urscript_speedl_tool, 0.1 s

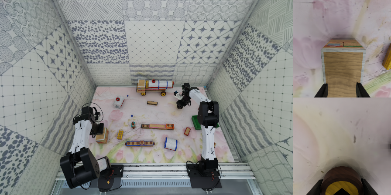R 309 875 612, -10 98 14, 82 0 58, 51. L -323 785 328, -2 99 15, 100 1 8, 40. Camera 894, 0 78 63, 100 0 0

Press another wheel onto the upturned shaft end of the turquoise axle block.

speedl(in_tool([0.007, -0.001, -0.040, -0.03, 0.05, -0.01]), a=5) # right
rq_move(226) # right
speedl(in_tool([0.000, 0.000, 0.000, 0.00, 0.00, 0.00]), a=5) # left
rq_move(137) # left
